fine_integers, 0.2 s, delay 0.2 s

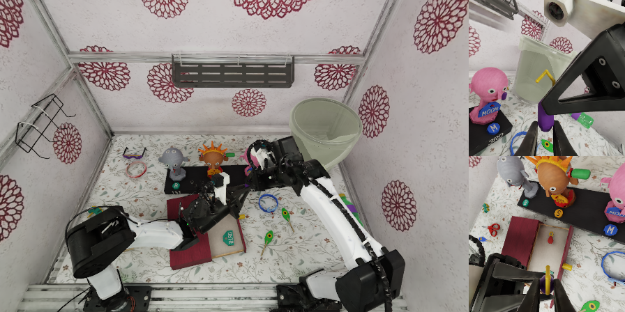R 292 -118 252, 36 58 -73, 44 -80 -42, 15. L 278 -101 222, 65 -76 7, -72 -58 37, 15. Camera -134 -58 887, 64 -1 -77, -1 -100 1
29189,-11814,25167,-24617,-4521,-6649,1464,27811,-10137,22240,16578,-4090,14846,1474

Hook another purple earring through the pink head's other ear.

29141,-11833,25100,-24629,-4601,-6639,453,27812,-10137,22245,16560,-4078,14865,2988
